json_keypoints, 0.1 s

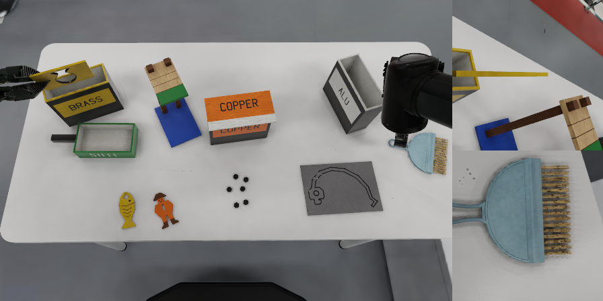R 498 -445 70, -13 -36 -93, -94 33 0, 45. L 548 399 229, 50 -68 -53, -86 -36 -36, 4. Camera 145 8 848, 37 -1 -93, 0 -100 1
{"right": {"points": [513.4, -401.8, 180.7, 528.7, -455.2, 69.5, 467.7, -433.8, 69.7]}, "left": {"points": [487.5, 481.1, 293.0, 537.4, 395.1, 224.8, 558.2, 403.7, 233.4]}}

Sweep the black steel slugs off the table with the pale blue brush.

{"right": {"points": [516.0, -407.0, 182.0, 532.7, -464.8, 73.2, 470.4, -446.8, 73.4]}, "left": {"points": [487.6, 481.4, 292.8, 539.2, 395.8, 225.6, 556.4, 403.0, 232.7]}}
